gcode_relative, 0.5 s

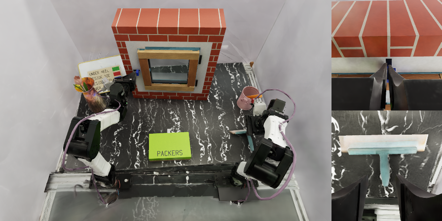R 219 -416 81, 39 1 -92, 7 -100 1, 46. L 485 188 250, 100 -4 0, 0 0 100, 0. Camera -179 -1 964, 52 3 -85, -1 -100 -4

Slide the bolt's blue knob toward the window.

T1 G91 G1 X1.8 Y-0.7 Z-12.6 A0.0 B0.0 C0.0 S45.7
T2 G91 G1 X0.3 Y0.3 Z0.1
